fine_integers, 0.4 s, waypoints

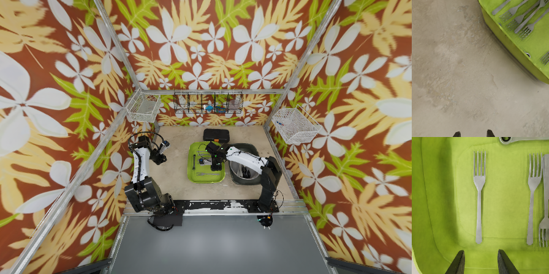R 226 13 119, 0 23 -97, 100 -1 -1, 34. L 271 354 174, 28 -25 -93, -65 -76 1, 28. Camera -119 64 893, 63 0 -78, -1 -100 0
22595,1274,11923,-21102,-20854,-2344,3437,27083,35448,17416,27690,-10197,5317,2802

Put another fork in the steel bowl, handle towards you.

22364,3908,3711,-21233,-20782,-2246,3430,27110,35529,17327,27781,-10190,5186,2720
